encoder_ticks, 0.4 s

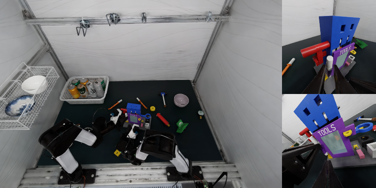R joints 73 120 42 62 73 46, 263 15 81, 100 0 -8, -4 -86 -50, 0. L joints -34 100 23 67 17 3, 318 41 111, 63 -76 -16, -77 -64 1, 18. Camera -138 -58 879, 65 -1 -76, -2 -100 -1
2877,3412,2528,2751,2876,2568,0,1664,3182,2310,2810,2241,2081,18

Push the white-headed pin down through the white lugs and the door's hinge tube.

2877,3412,2528,2751,2876,2568,0,1670,3152,2293,2830,2251,2084,18
